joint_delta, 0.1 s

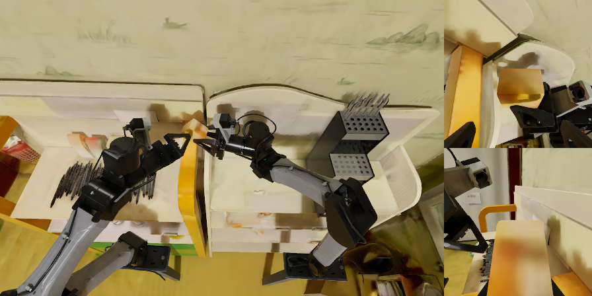R joints 42 99 69 34 -38 2, 313 109 325, 18 98 6, 98 -18 -1, 39. L joints -25 46 59 -29 10 -54, 260 163 356, 79 -54 -30, -11 -59 80, 91. Camera -106 34 910, 54 0 -84, 5 -100 2

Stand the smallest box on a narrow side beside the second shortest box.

R501501500501502502461 L495524503550486497501
